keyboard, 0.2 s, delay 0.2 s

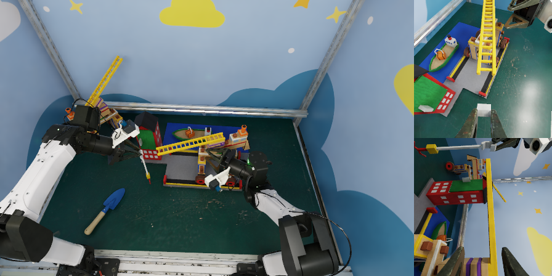R 29 667 456, -87 3 49, -1 -100 5, 42. L -218 631 438, 75 62 23, 34 -6 -94, 15. Camera 901, 3 78 62, 100 -3 0

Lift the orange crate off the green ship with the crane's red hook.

L> x15
